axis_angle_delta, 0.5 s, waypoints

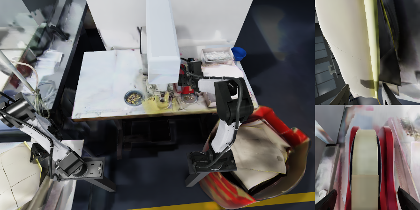R 464 -245 74, 72 2 -70, 4 -100 0, 86. L 84 582 -71, -55 64 -53, 33 -42 -85, 44. Camera -193 -36 878, 52 -3 -85, -5 -100 0

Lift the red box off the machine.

right position: 0.2 -0.4 0.1; rotation: 0.31 -0.94 -0.16 1.1; gripper: 8.2
left position: 0.1 0.1 0.0; rotation: 0.80 0.20 -0.57 0.6; gripper: 4.5
